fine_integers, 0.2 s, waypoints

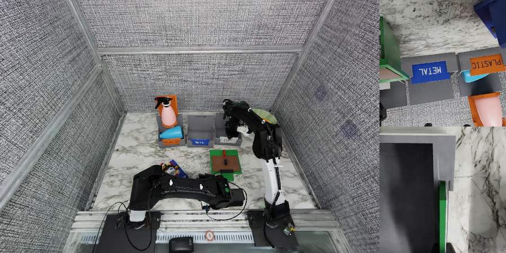R 433 -181 79, -1 0 -100, -100 9 1, 4. L 156 3 150, 77 18 -60, -9 98 18, 25. Camera -156 56 856, 66 1 -75, -1 -100 -2
43287,-18093,7864,21139,-23081,-133,356,15593,333,15030,-65,22318,2532,2480

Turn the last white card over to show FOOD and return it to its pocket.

43384,-18094,8333,21145,-23080,-104,0,16320,-104,15234,-282,22545,1841,2496
